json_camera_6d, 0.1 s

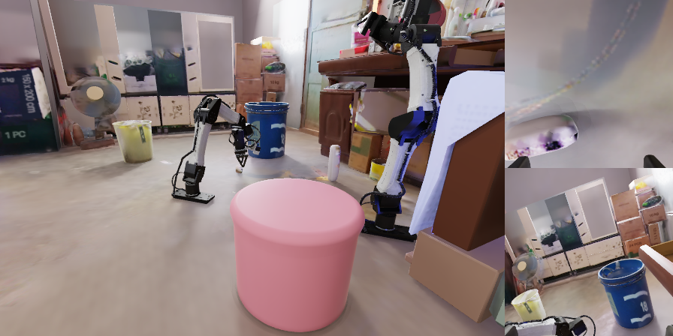R 404 -487 890, -38 -49 79, 85 16 50, 94. L -59 -28 1441, 10 94 32, 16 31 -94, 71. Camera 512, 0 -95 -32
{"right": {"position": [0.404, -0.487, 0.890], "rotation": [0.367, -0.860, -0.354, 0.850, 0.155, 0.503], "gripper": 0.094}, "left": {"position": [-0.059, -0.028, 1.441], "rotation": [0.981, -0.149, 0.122, 0.164, 0.306, -0.938], "gripper": 0.071}}

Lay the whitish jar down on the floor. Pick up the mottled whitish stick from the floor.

{"right": {"position": [0.383, -0.431, 0.968], "rotation": [0.491, -0.871, -0.018, 0.804, 0.445, 0.394], "gripper": 0.094}, "left": {"position": [-0.054, -0.044, 1.450], "rotation": [0.845, -0.295, 0.446, 0.531, 0.369, -0.763], "gripper": 0.070}}
